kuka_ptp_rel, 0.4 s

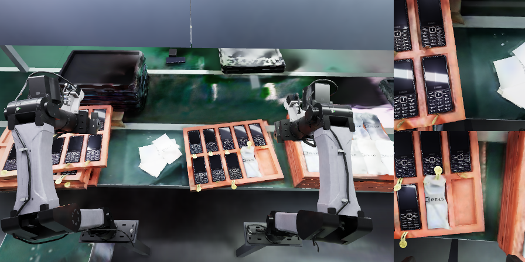R joints -6 75 94 -84 -3 -9, 267 -325 291, 40 2 -92, 7 -100 1, 72. L joints 13 75 99 -84 6 11, 272 359 320, 50 2 -87, 2 -100 -1, 92. Camera -149 -22 903, 57 1 -82, 2 -100 0

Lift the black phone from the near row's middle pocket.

R: PTP_REL {A1 9.27, A2 3.21, A3 -5.23, A4 1.93, A5 2.74, A6 7.02}
R: GRIP(71.1)
